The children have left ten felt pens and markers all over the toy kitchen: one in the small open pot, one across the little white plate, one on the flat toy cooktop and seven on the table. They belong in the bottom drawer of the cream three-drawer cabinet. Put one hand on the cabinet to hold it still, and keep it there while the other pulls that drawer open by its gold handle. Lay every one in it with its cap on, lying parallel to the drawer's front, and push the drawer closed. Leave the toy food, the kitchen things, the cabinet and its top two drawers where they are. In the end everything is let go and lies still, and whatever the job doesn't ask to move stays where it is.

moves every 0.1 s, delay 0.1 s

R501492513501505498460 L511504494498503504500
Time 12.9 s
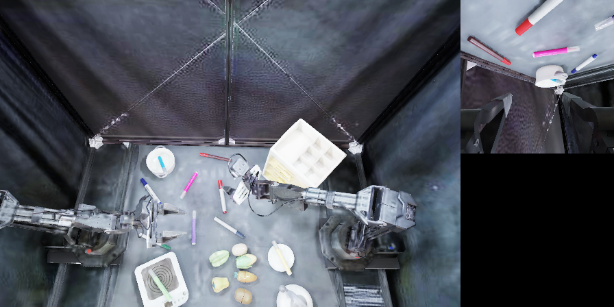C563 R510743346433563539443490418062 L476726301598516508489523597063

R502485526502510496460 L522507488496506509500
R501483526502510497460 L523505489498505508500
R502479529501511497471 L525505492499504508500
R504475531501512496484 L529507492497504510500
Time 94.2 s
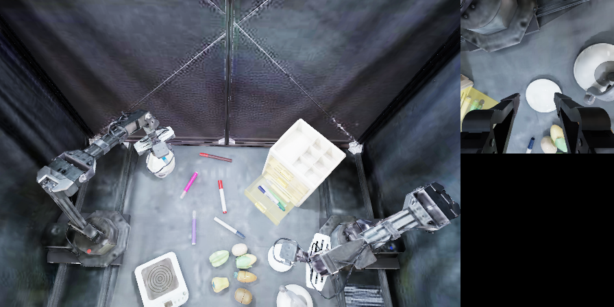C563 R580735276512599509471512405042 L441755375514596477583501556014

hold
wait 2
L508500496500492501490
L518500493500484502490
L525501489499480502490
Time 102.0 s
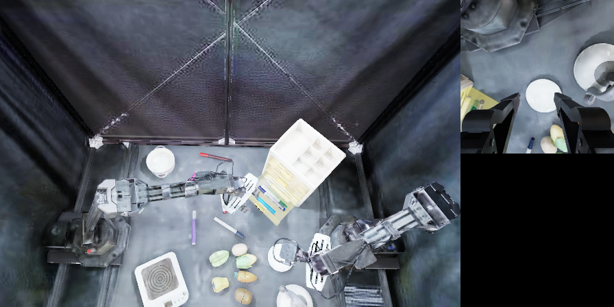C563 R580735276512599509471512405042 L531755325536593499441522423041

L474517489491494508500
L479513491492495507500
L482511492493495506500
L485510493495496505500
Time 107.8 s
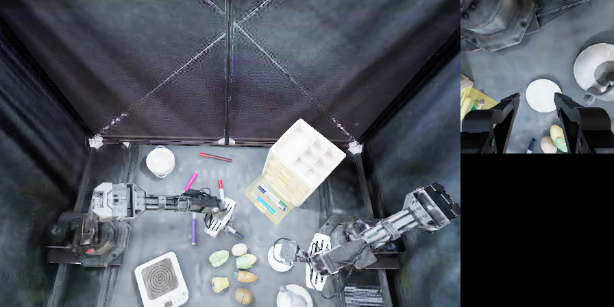C563 R580735276512599509471512405042 L511780309520597486446499416011

L513444515495509502490
L519442518493509501490
L515459513495506500490
L509479508
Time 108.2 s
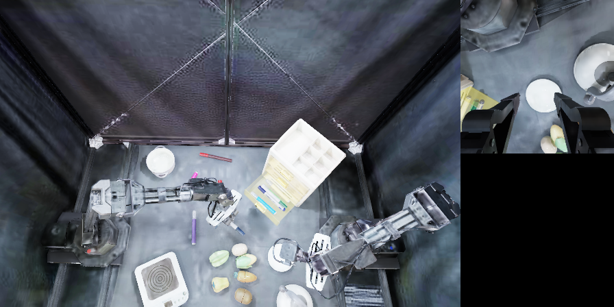C563 R580735276512599509471512405042 L513764312512597477436490424011

L506490504
L505491503
L505492503
L505492503
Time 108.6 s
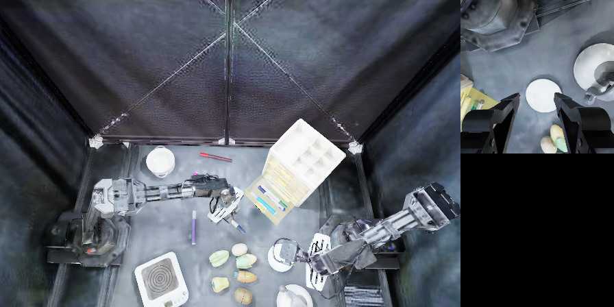C563 R580735276512599509471512405042 L514764312512597477436489424011

L504493503
L503495503
L501496502
L501497502
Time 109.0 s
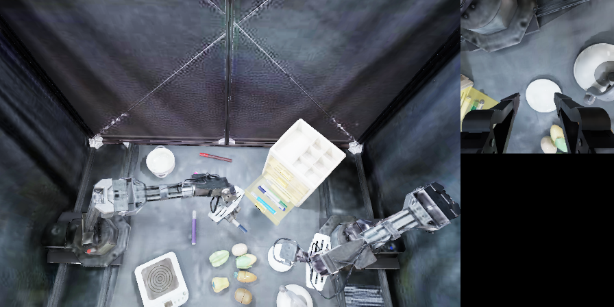C563 R580735276512599509471512405042 L515762313513596477436490424011

L501497501
L500497500
hold
hold
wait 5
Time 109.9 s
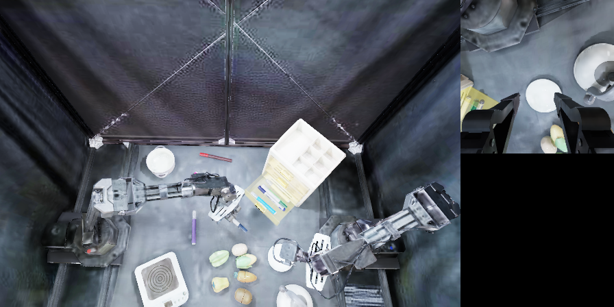C563 R580735276512599509471512405042 L515762313513596477436490424011

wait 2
L513498507505501495490
L526496515510502490490
L524496512508502491490
L527497512509502491490
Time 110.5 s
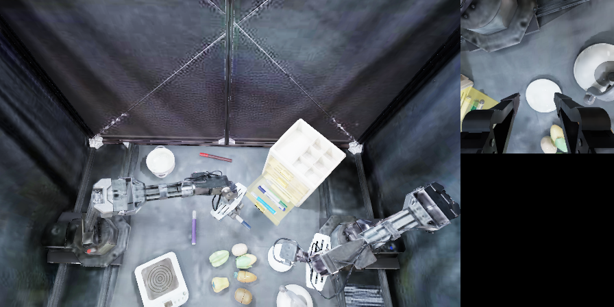C563 R580735276512599509471512405042 L519760316520596482435500424011

L532499514511503490490
L528502512510503491490
L529503511511503491490
L533502512512504490490
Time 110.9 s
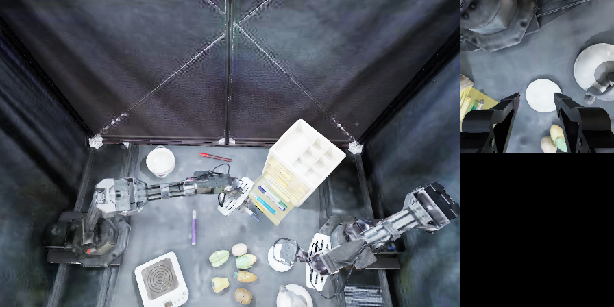C563 R580735276512599509471512405042 L528756323532595494435517425011

L529503509510504492490
L531503510511504491490
L535503513513504490490
L530503509511503491490
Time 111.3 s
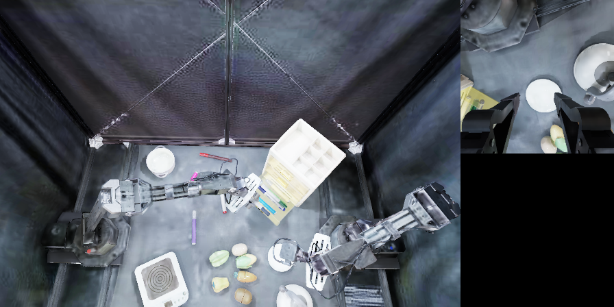C563 R580735276512599509471512405042 L540754330544589507437536431011

L529511510510503492490
L532518513510503493490
L527520511508503495490
L522526511505502497490
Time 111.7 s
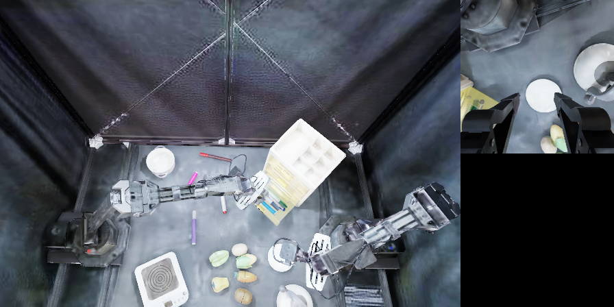C563 R580735276512599509471512405042 L549757335552584515439549437011

L521532512502501499490
L515529509
L512525510
L511523511
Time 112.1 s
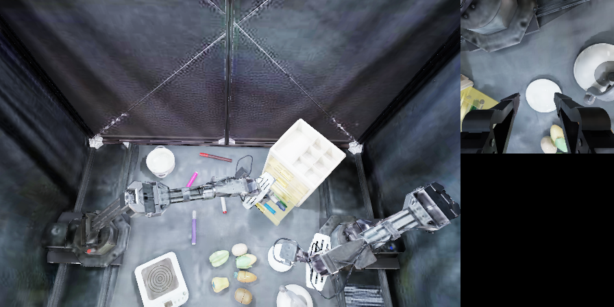C563 R580735276512599509471512405042 L554764337553583516439550439011

L509522509
L507518506
L505510504
L503507502
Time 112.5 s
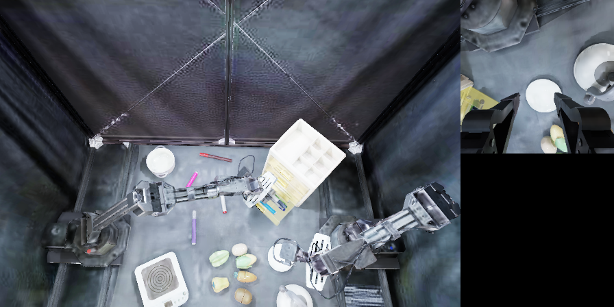C563 R580735276512599509471512405042 L556769340553583516439550438011

L502506500
L502505500
L502505501501501500514
L501505500501501500513
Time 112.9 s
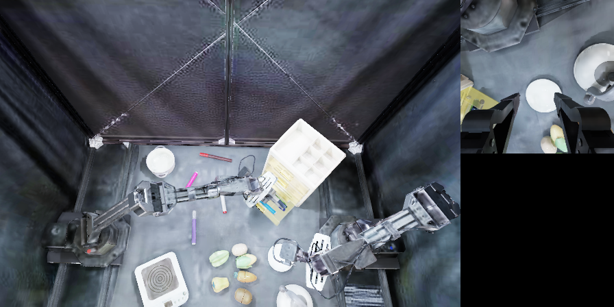C563 R580735276512599509471512405042 L557770340553583516439550439012

L501501500501500499510
hold
L499503499
L499502499
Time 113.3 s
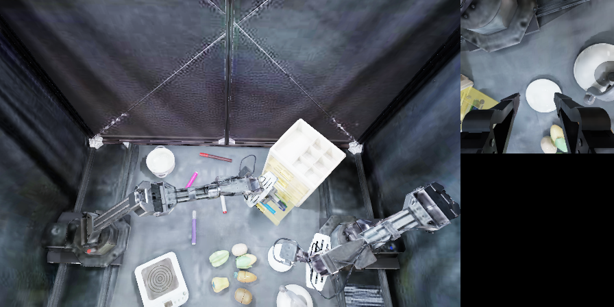C563 R580735276512599509471512405042 L557770341554582517440552440022

L493491493
L487479487
L479458481500502500500
L476441477501503500500
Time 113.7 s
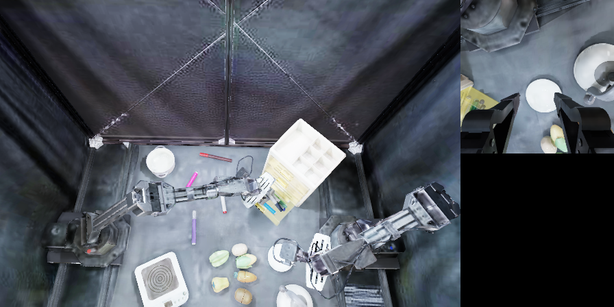C563 R580735276512599509471512405042 L553769340552584516439550438022

L469451482503509504520
L463467490504514508520
L472482497503511507512
L470488505502510507500
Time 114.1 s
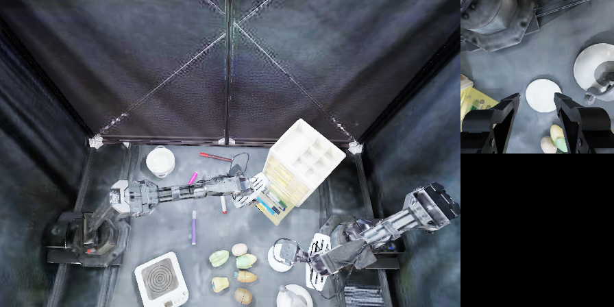C563 R580735276512599509471512405042 L543757334548587513429547448041

L465491510503513509500
L472491510502510506500
L469491511502510507500
L465493509502513508500
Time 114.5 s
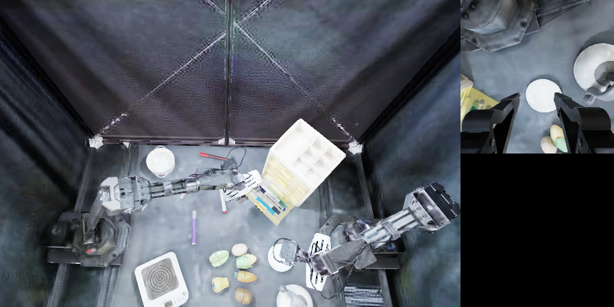C563 R580735276512599509471512405042 L533756336541591510418541460042

L472493507501510506500
L470496509501511507500
L465498510501514508500
L471498508500510506500
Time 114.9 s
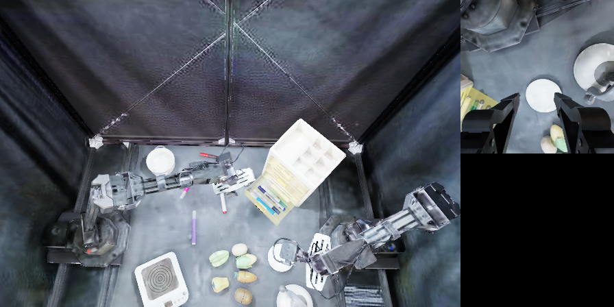C563 R580735276512599509471512405042 L521756339532595506408532478042

L470498509500511506500
L465501509500514508500
L472500507500511506500
L470501508499511507500
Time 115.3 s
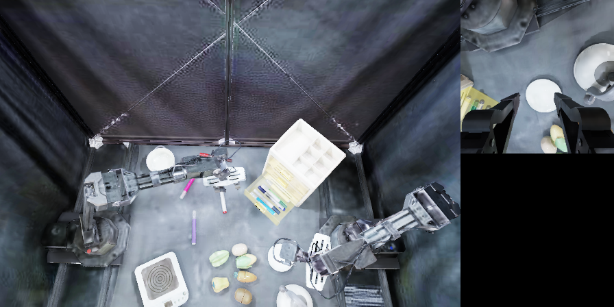C563 R580735276512599509471512405042 L511757342524597502403524492042

L465503509499514508500
L471501507499511506500
L470503509498511506500
L466505508498514507500
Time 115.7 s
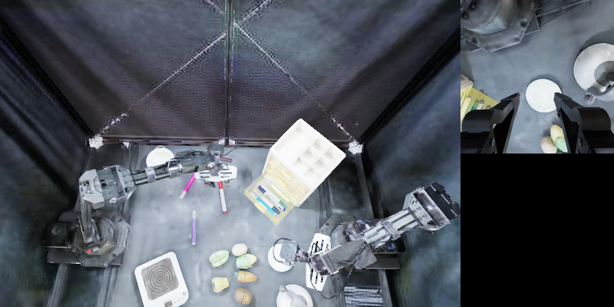C563 R580735276512599509471512405042 L502759344517599498402517506042

L472504506498511505500
L470504508498511506500
L468505507497513506500
L472505506497511506500
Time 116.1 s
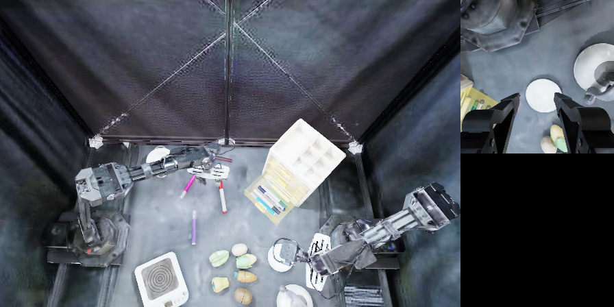C563 R580735276512599509471512405042 L492762347509599494403510522042

L475504507498509505500
L478504505498509504500
L479504504498508504500
L482503504498506503500
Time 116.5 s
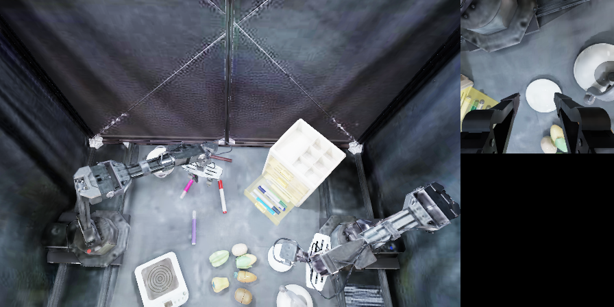C563 R580735276512599509471512405042 L483764349501600491406504535042

L486501503498504502500
L488500502498504502500
L489501501499503502500
L489501501499503502500
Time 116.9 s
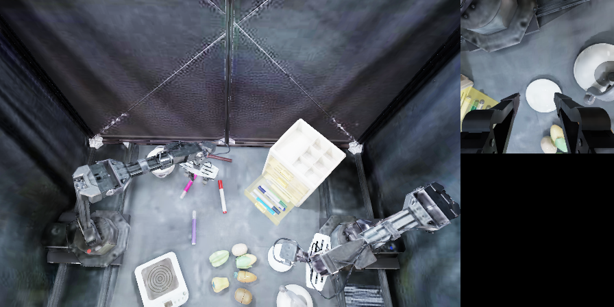C563 R580735276512599509471512405042 L479765350498599489408503540042

L490501501499503502500
L489501502498504502500
L490501502499503501500
L493500501
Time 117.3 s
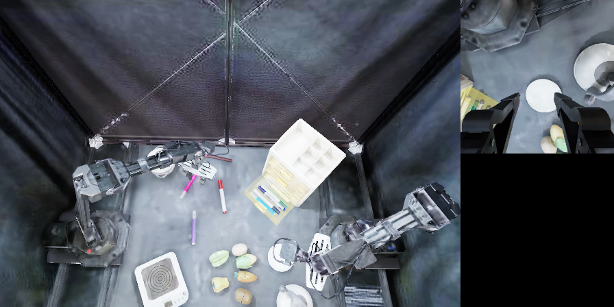C563 R580735276512599509471512405042 L476766351496599488410502544042

L496499499
L498498499
L499498500
L498498499
L498498499
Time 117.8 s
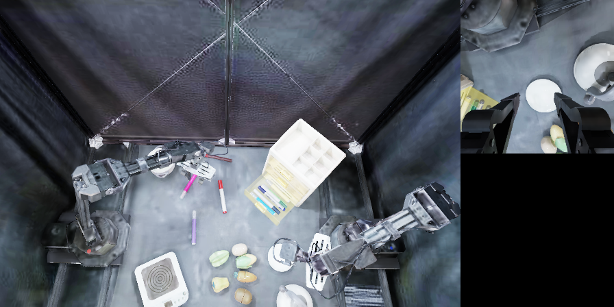C563 R580735276512599509471512405042 L476766351496599488410501545042

hold
hold
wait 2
L494506503
L488512505499499501500
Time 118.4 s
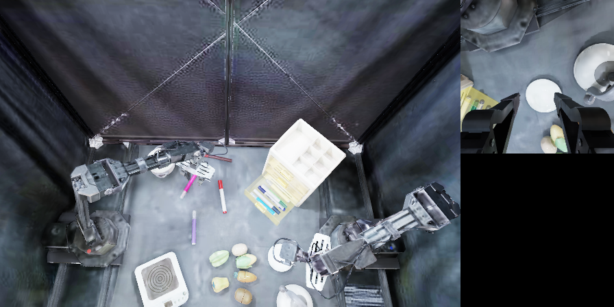C563 R580735276512599509471512405042 L475766350496599488411501545042

L483522508
L481527508
L485530504
L491530500
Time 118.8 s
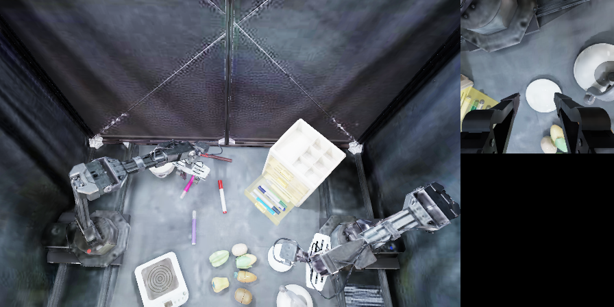C563 R580735276512599509471512405042 L470771353496599488410502544042

L495526497
L497522496
L498520497
L498519497
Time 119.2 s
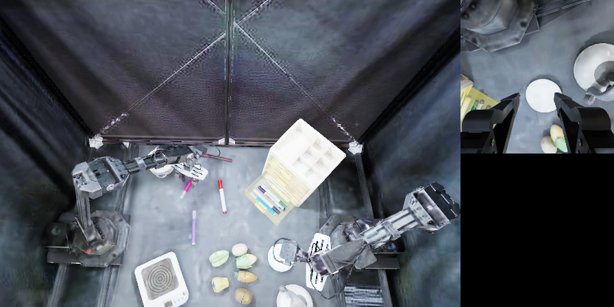C563 R580735276512599509471512405042 L468777353497599489410502543042

L498515497
L498511497
L498509497
L499508498
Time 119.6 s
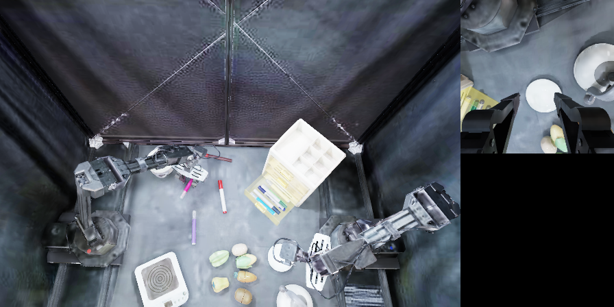C563 R580735276512599509471512405042 L468780353496599489410502544042

L499508498499501502460
L499508497499501502460
L500505498499501501472
L501503498499501500488
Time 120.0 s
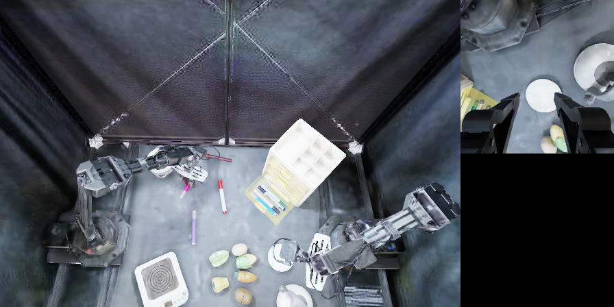C563 R580735276512599509471512405042 L468781353495599488410501544013

L500503499500500500488
L500502499500500501488
L501487501
L503473503
L509462503503493497490
L515454504507485493490
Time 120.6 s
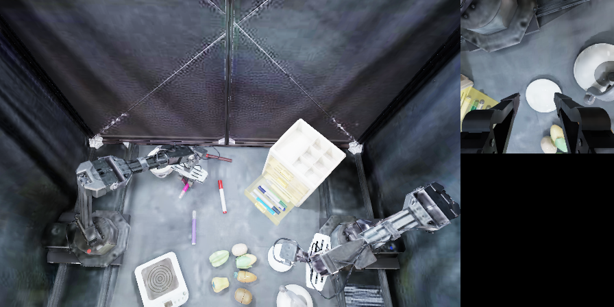C563 R580735276512599509471512405042 L467777352493599486409500542013

L520452502509481490490
L522453499508481490490
L517467499506489492490
L510480500503496495490
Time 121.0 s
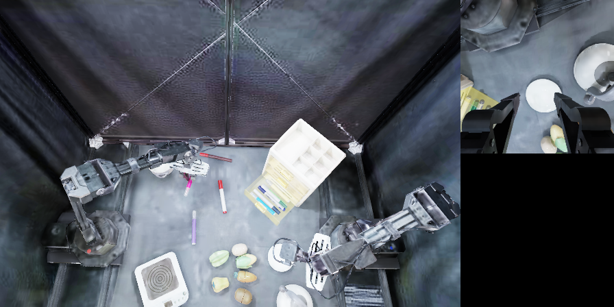C563 R580735276512599509471512405042 L472766352502600493403504523013

L506487502502499497490
L505489502502499498490
L505489502502499497490
L505489502502499497490
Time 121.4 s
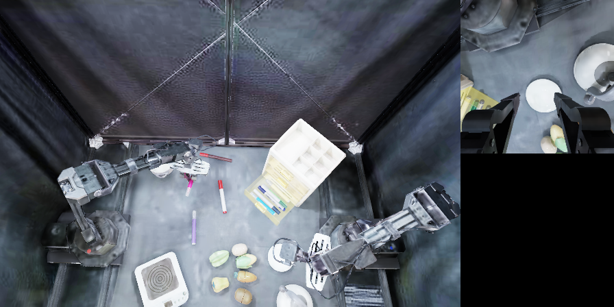C563 R580735276512599509471512405042 L473764352504600494402505521013

L505491502
L504494501
L502497501
hold
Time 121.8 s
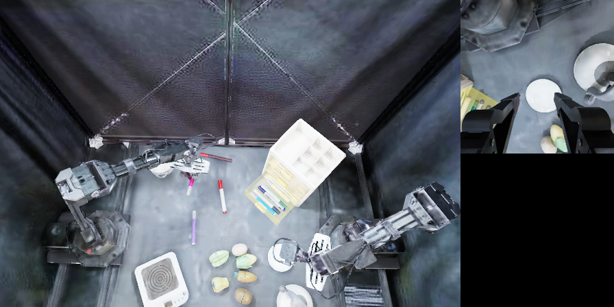C563 R580735276512599509471512405042 L474762353506600495402507521013

hold
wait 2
L515499496501495498490
L529497492503489496490
L529498491503491496490
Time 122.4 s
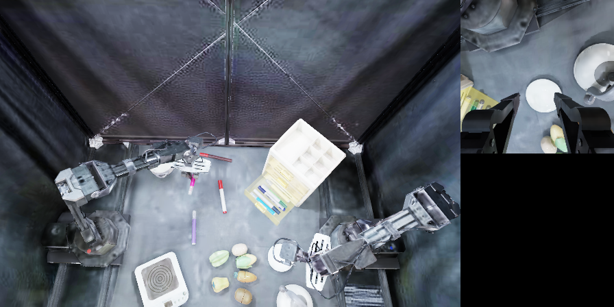C563 R580735276512599509471512405042 L478760352509600498401509513013

L530501489502491496490
L533503490502489496490
L532504491502488496490
L536504489502489495490
